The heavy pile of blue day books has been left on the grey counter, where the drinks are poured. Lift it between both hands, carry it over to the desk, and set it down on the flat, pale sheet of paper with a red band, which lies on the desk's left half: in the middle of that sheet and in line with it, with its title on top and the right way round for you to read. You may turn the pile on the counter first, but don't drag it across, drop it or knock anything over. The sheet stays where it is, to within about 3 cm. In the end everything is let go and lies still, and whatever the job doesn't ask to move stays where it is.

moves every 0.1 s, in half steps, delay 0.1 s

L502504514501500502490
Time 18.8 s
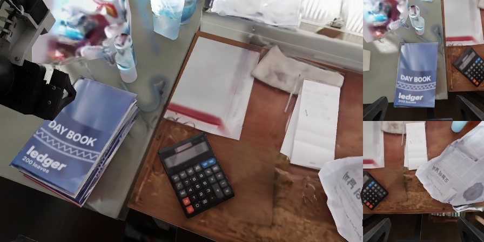C565 R576603273516588544594501465092 L447603319518588544592500462092

L502508527499502502490
L506524559495502506485
L509536585494504506490
L514554615492506509485
L516570635491506511490
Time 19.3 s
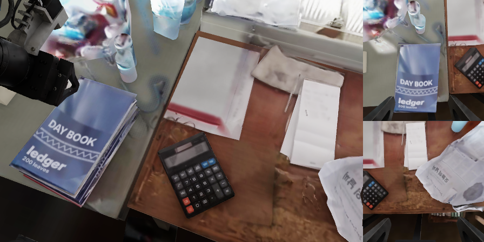C565 R576603273516588544594501465092 L449609327517591537592499461071

L518590641489508512486
L518604641489508512490
L517614624489508512495
L516618612491508511500
R497500503 L515622590492508509500
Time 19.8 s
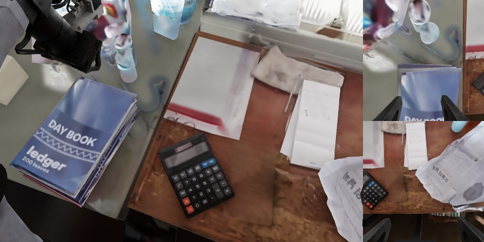C565 R576603273516588544594501465092 L451633352511597523591499459054

R495502506501502502500 L514626573492508509500
R488504510503502503500 L513608548494506506500
R482506516504502507500 L512596532495506506500
R472510523505504509500 L509568514497504503500
R465506530507504510500 L505552503
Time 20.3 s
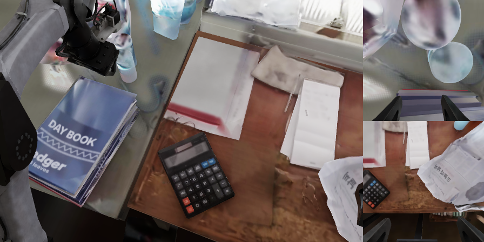C565 R574604273514589543594502465092 L453656363508598517590500457054

R454508535510504514500 L498534488
R449508537512504517500 L492524475494504502500
R435510539515506521500 L485526450485502505500
R422508541518506524500 L477518438480500508500
R405508539520504530500 L469514420470498511500
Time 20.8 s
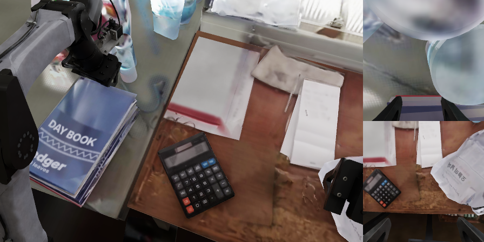C565 R564609279506590543593510465092 L452664361508599513590499456054

R396504536523506533500 L458518390459494515500
R385504533524506537500 L450518377456492513500
R375506530525506540500 L442518365454488514500
R372506527524506545500 L433518351450484515500
R372504525525506547500 L427520338446484515500
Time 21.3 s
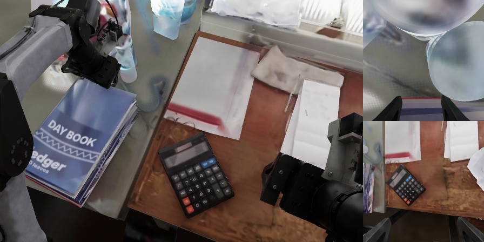C565 R542616282489587547590529468092 L452663361508598519590501456054

R370502521525508549500 L424522333442482516500
R368502520528508550500 L425526331440482514500
R367500516528508550500 L431530335438484515500
R369496517528508552500 L436534338436486516500
R369494517529508554500 L447528370447488512500
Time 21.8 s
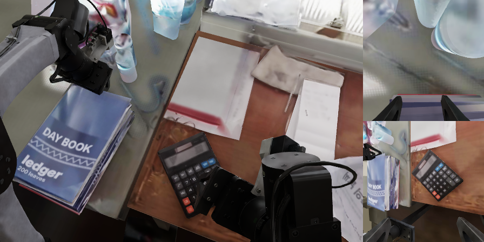C565 R516625281469579552581551471092 L448661356509597522591501459054

R371494515530510556500 L459522402459490508500
R373494514530510556500 L468512430469492507500
R374490513530510558500 L476502457480492504500
R381486515531512560500 L475490453478492503500
R383482515533512561500 L474478449475494501500
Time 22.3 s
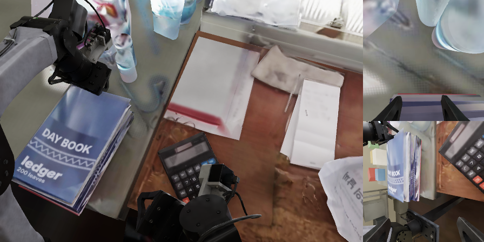C565 R490636276448565555565572476092 L448661356509597523591501460054

R388482516531510561500 L469450447475492493500
R391486514529510560500 L468426445477490486500
R402488515528510558500 L460406445479484467509
R407486512528508558500 L460390443484480448509
R421484514527508554500 L453392437489474430515
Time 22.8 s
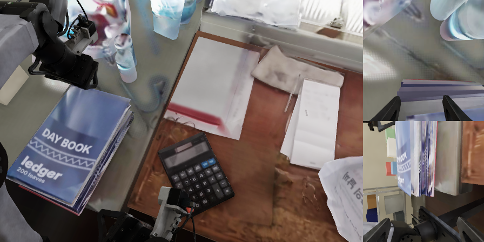C565 R470649272434549558547586481092 L441653353513598517594493467061

R431482513525508553500 L455396436496472418510
R441476514523508549500 L461422433500472412515
R449476511522506545500 L467444433503472409510
R459476510521506540500 L479480425503472409515
R467478510519504534500 L487500424505472408510
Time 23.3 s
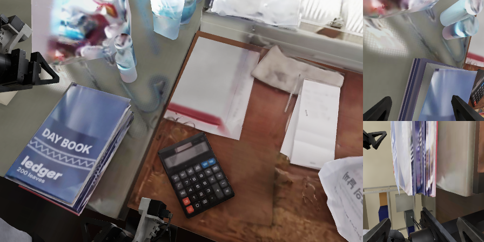C565 R458660271428536560534593485092 L423644344547585524588453491084

R476478510515504529500 L503512434508474416505
R481480508514504525500 L509514449513474427500
R485478507510504520500 L517506468512480444500
R489480505509502516500 L520502477508486458500
R492474507509504514500 L517488493508492472500
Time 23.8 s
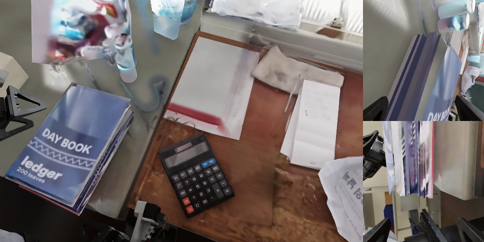C565 R455665271426529561527595488092 L420653330572561533562422509091

R494474506508502512500 L515484500506496479500
R494474506505502511500 L513482500505496482500
R493474504505502511500 L513482500503496482500
R493476504505502511500 L512484498503496482500
R493476504505502511500 L511484496501496483500
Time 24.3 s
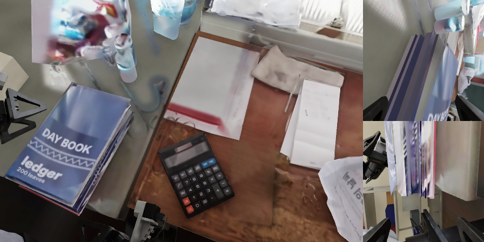C565 R455665272426528561526596488092 L420653330573558536560420508091

R493476504505502511500 L511484496501496483500
R494476506505502511500 L511484496501496483500
R493476504505502511500 L511484496501496483500
R495480504505502509500 L511486496501496483500
R495484504504502507500 L511486495499496484500
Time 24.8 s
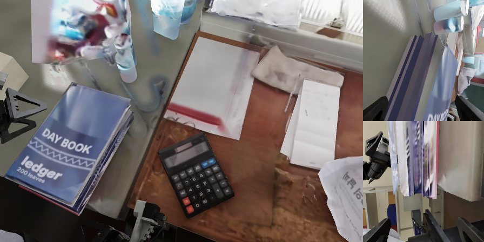C565 R455664272425526561524596489092 L420653331573558536559420507091

R495486504504502505500 L513486494499496484500
R495486504504502505500 L513486494499496484500
R495486504504502505500 L513486494499496484500
R495486504504502505500 L511484495499496484500
R495486504504502505500 L511484495499496484500
R495486504504502505500 L511486495500498485500
R497486505504502505500 L511486495500498485500
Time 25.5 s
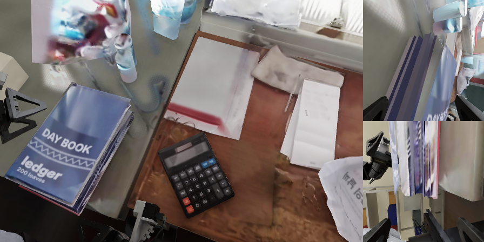C565 R454663272425525561524597489092 L420653331574557537558419507091

R497488505504502505500 L511488495498498486500
R497490505 L511488495498498486500
R497494503 L510488493498498486500
R497496503 L510488493498498486500
R497496503 L510488493498498486500
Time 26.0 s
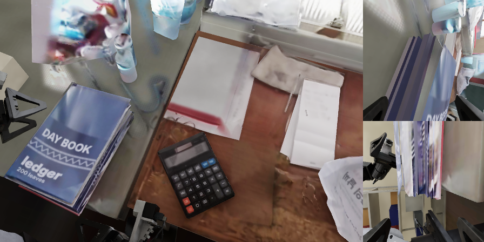C565 R454662272425523562522597490092 L420653331574556537558419506091

R497496503 L510488493496498487500
R497496503 L510490493496498487500
R497496503 L510490493496498489500
R496496501 L510492493496498489500
R496496501 L508492493495498489500
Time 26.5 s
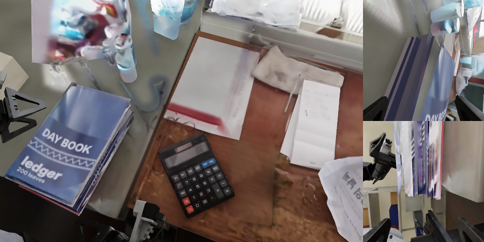C565 R454662272425523562522597490092 L420652331575555538557418506091

L508494493495498489500
L508494493495498491500
L508494493495498491500
L508494493495498491500
L508494493495498491500
L508494491495498491500
L508494491495498491500
L506496494496498493500
L505496494496500493500
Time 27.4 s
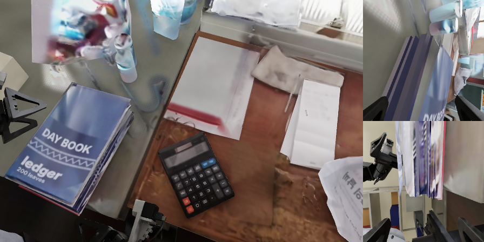C565 R454662272425523563522597491092 L421652331575554538556417506091

L505496494496500495500
L505496496496500495500
L503496497
L503498497
L501492498495504504491
L502486499491508511491
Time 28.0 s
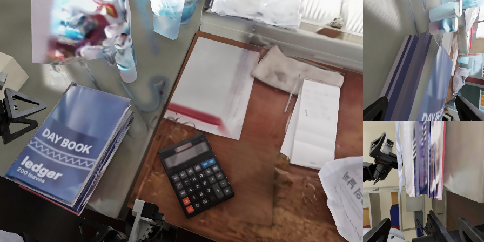C565 R454662272425523563521597491092 L421652330576553537555417507090

L502470514492518534485
L501454529492526555490
L518444551494536575485
L530440562493540588490
L544452570498540595485
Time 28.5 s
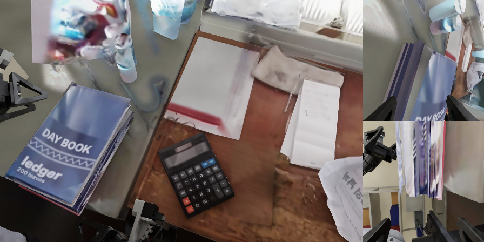C565 R454661272425523563521597491092 L423645338566570527573432498066

L548468573501536598490
L552508574500532596495
L551538578502528596500
L547572571504522580500
L544588568508518569500
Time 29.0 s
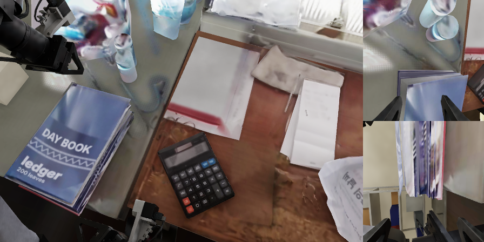C565 R454661272425523563521597491092 L442641352529595515592477467054

L524590558512508546500
L514590552514502531500
L497574537513496521500
L491556532513496515500
L486528521514496512500
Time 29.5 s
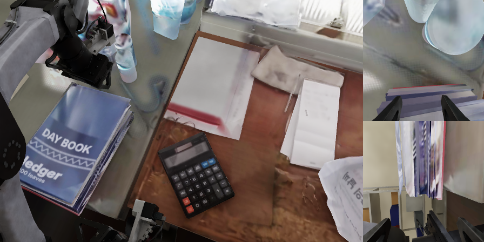C565 R454661272425523563521597491092 L450658355512599509591493458054

L485512513514496512500
L476510491502496514500
L469510466491494517500
L457514429475492522500
L449524396461492524500
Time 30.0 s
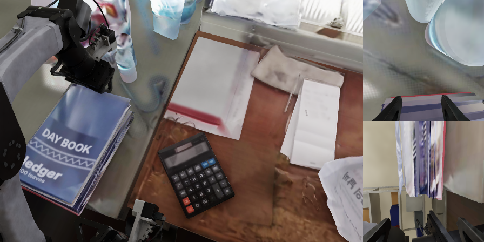C565 R454661272425523563521597491092 L450663355512599512590494458054

L441524382460488525500
L432524368458486526500
L426522353455482524500
L419522345451478523500
L418524341449478524500
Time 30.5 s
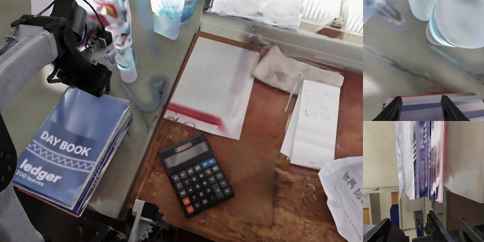C565 R454661272425523563521597491092 L448662353512598518591496458054

L420528341447480525500
L425532345444482523500
L431534350442484524500
L447530389452488521500
L463524426464492519500
